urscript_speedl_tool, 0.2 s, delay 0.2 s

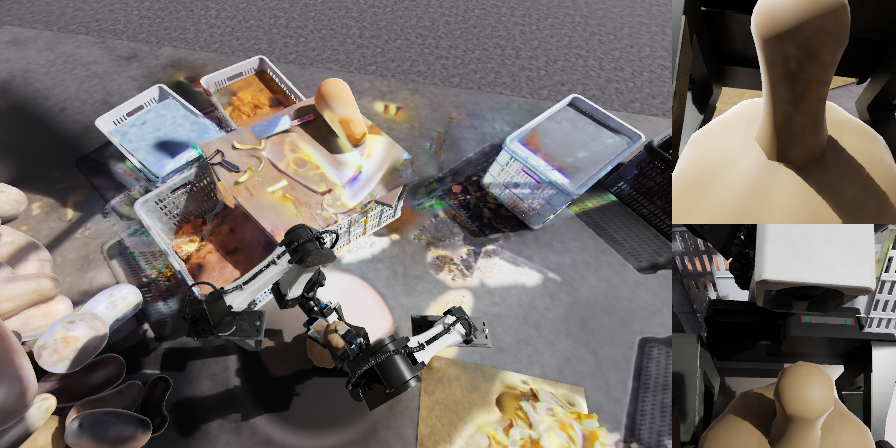R 3 998 189, -66 30 69, 73 3 69, 80. L -7 1028 197, 66 25 -71, -69 -15 -70, 90. Camera 1268, 0 87 50, 100 0 0

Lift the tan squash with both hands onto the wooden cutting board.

speedl(in_tool([0.002, -0.019, 0.012, -0.03, -0.01, -0.01]), a=5) # right
rq_move(138) # right
speedl(in_tool([-0.004, 0.022, -0.010, 0.01, -0.03, 0.03]), a=5) # left
rq_move(115) # left
